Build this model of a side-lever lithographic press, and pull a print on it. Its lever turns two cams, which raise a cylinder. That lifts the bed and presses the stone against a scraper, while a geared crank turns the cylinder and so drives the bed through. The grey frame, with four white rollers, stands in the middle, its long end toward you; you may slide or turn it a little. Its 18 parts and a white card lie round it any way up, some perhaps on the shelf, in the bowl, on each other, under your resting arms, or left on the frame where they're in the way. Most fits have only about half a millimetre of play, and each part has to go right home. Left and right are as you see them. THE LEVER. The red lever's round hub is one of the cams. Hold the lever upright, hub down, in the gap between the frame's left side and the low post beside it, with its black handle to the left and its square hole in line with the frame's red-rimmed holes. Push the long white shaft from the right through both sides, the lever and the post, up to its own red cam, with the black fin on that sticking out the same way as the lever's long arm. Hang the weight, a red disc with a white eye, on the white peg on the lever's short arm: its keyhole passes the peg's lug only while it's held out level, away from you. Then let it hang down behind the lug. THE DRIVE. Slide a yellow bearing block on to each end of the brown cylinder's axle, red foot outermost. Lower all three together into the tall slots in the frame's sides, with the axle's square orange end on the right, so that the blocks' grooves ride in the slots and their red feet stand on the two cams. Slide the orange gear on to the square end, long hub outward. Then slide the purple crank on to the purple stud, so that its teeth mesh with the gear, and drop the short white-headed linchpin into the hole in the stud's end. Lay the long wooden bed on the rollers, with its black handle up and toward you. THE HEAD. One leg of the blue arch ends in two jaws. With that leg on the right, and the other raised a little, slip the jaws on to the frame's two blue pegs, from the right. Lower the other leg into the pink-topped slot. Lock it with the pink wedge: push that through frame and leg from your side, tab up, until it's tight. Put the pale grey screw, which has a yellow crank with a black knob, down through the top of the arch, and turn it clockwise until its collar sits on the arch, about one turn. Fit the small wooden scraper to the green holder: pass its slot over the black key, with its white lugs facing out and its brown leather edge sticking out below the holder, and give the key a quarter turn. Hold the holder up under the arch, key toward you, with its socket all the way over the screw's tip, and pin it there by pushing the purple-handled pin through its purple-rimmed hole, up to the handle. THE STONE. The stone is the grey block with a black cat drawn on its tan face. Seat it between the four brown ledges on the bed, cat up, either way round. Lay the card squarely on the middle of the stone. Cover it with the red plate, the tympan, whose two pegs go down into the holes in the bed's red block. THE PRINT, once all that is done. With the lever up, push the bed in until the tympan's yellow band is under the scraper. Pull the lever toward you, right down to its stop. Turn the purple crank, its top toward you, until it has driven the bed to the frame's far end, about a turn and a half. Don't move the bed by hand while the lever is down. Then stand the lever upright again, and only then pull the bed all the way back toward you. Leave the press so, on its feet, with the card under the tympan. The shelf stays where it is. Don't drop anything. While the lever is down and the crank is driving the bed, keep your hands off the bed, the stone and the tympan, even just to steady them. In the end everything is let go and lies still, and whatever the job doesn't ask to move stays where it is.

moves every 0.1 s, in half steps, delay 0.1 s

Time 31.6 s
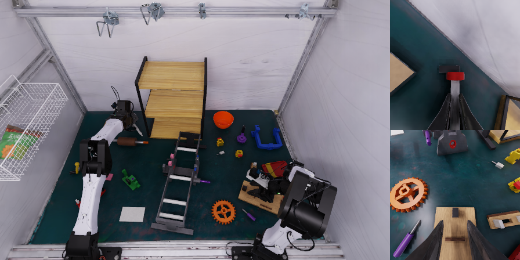C549 R553707353434571526539502592044 L402713462488570571576461552014

L497500497
L497500497
L497500497
L497500497
L499500496
hold
L497494495
L495488495
L489470488
L484450483498500500490
L490422482500504502490
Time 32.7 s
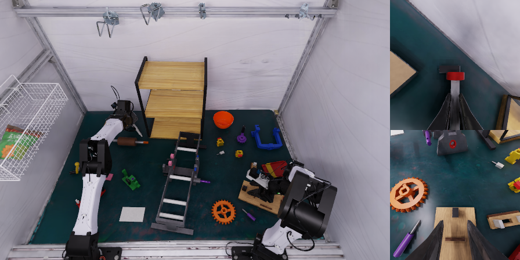C549 R554707353434571526539502592044 L401713460487571569578464552014

L490394486507508503490
L513362503518520508490
L536334520532530513490
L540312532540532513490
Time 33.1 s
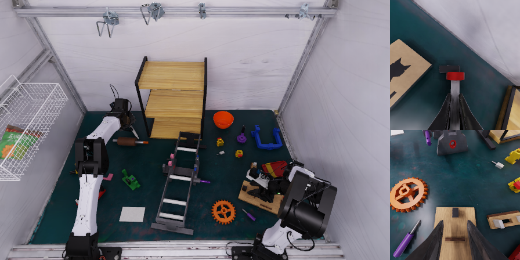C549 R554707353434571526539502592044 L400706455486574565583473549014

L536306532542530513490
L532300531545526510490
L523294527545522510490
L516286523547518509490
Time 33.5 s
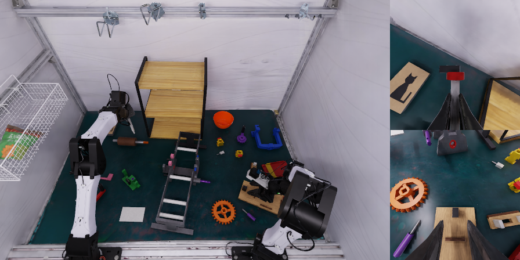C549 R554707353434571526539502592044 L402690456488568572591478536014

L511280520549518509490
L511280514549516507490
L512286507549516507490
L517292504549518507490
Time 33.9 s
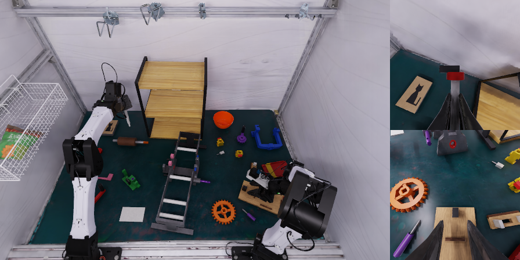C549 R554707353434571526539502592044 L402672457489559580594481527014

L520296499547518509490
L522296497550518511490
L523292494552518510490
L526286488552520512490
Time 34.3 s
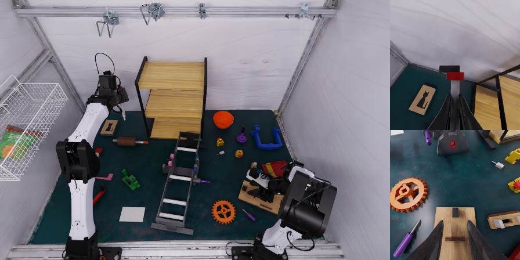C549 R554707353434571526539502592044 L402657455489551585597488520014

L529280485554520512490
L532276480557522513490
L535272475559522515490
L541276472559522517490
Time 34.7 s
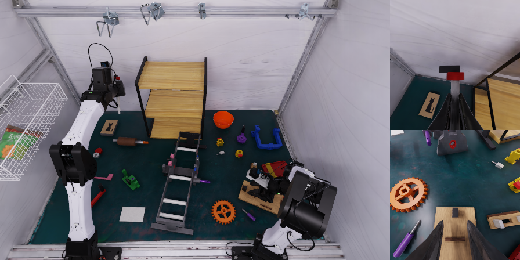C549 R554707353434571526539502592044 L404642452491542590599496512014

L546278470560524519490
L559284472563528524490
L569288471564530528490
L587294469568534535490
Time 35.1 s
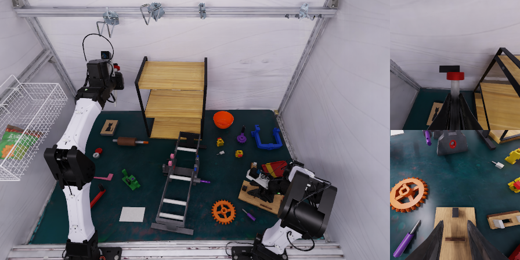C549 R554707353434571526539502592044 L409626450495529596599510502014

L603300465569538541490
L620306459573540546490
L629314453574540550490
L625328448573538548490
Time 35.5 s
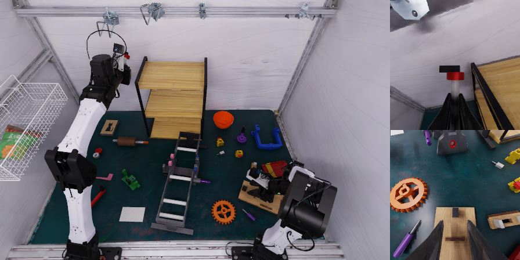C549 R554707353434571526539502592044 L426612448508511599593535488014

L618340443570534545490
L606350438569530539490
L598352436568528535490
L599362433567526531490
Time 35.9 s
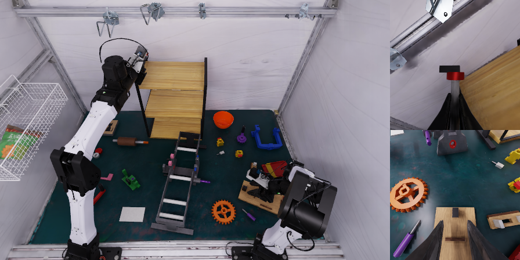C549 R554707353434571526539502592044 L444607445522499597578560483014

L601372431567526529490
L603392432562526526490
L606406434557524525490
L621426430555528526490
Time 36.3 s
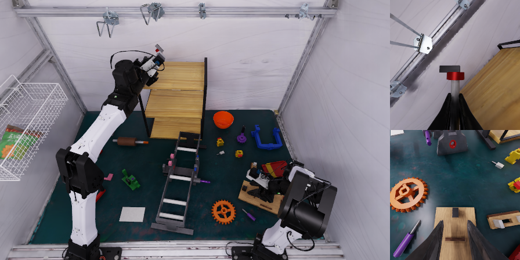C549 R554707353434571526539502592044 L457604442531489594562578489014

L637446426552530527490
L644464425550532527490
L650478421546534528490
L628480426547530524490
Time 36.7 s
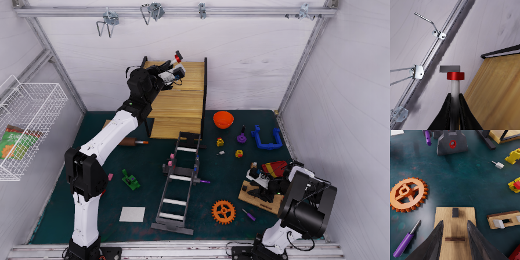C549 R554707353434571526539502592044 L479609433546485587543590493014

L606474434550524521490
L596480438549522517490
L598488438547520518490
L570478450539518507490
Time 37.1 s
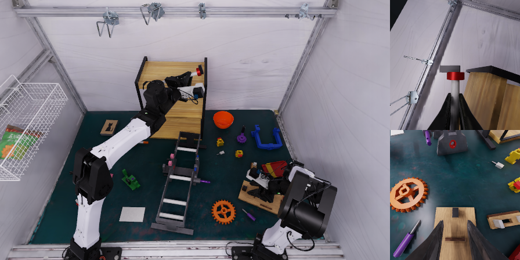C549 R554707353434571526539502592044 L495615426557483581526597503014

L544460461532516497490
L516444474526512488490
L500436482523510484490
L498440484519508483490
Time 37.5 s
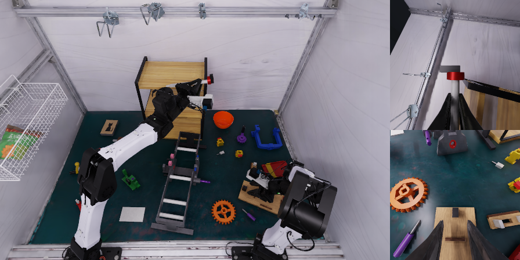C549 R554707353434571526539502592044 L501618422561482577520598507014

L498444484517508484490
L499448486515508484490
L497454488513506487490
L498462492510504489490
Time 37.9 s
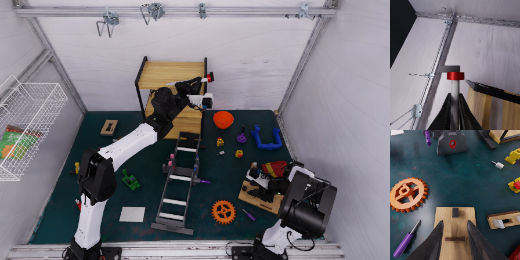C549 R554707353434571526539502592044 L501614421562476574524597511014

L497472495506502492490
L499482496505502495490
L500494500
hold
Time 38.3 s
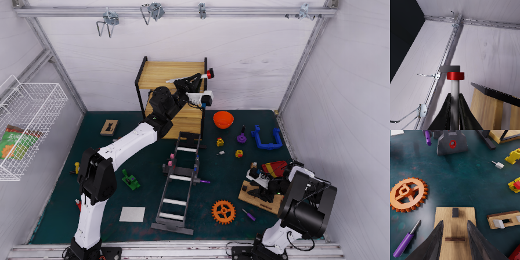C549 R554707353434571526539502592044 L501610420562471572528595514014

L499504502
L499506502
L500504502
L500504502
L500504502
L500504502
L500504502
L500504500
L500504500
L526528490500502508490
L552552477504504516490
L569574469505506521490
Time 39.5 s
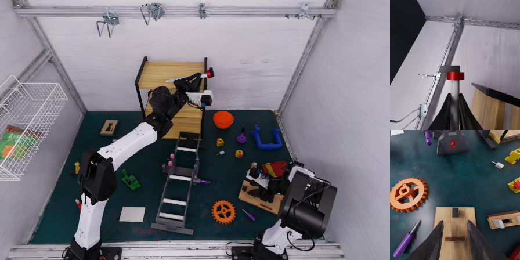C549 R554707353434571526539502592044 L502610420563471572527595515014

L580592465506508523490
L583600460508510525490
L578596457512510524490
L576598449514510525490
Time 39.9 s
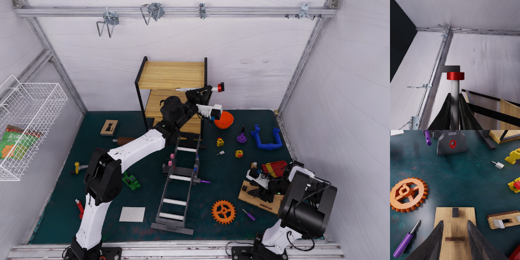C549 R554707353434571526539502592044 L514626414570479569515598514014

L580600440517510527490
L582604429519512526490
L581608425519514528490
L574610421519514526490
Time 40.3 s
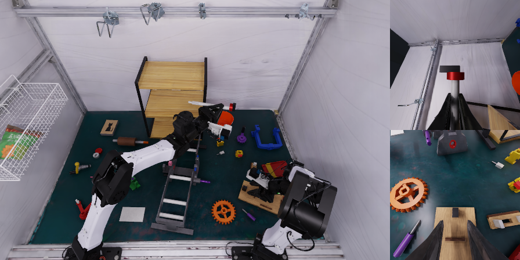C549 R554707353434571526539502592044 L527643405577486563502598518014

L569610420519516526490
L560606422518514524490
L552602424515514521490
R500498498 L538584435510512518490
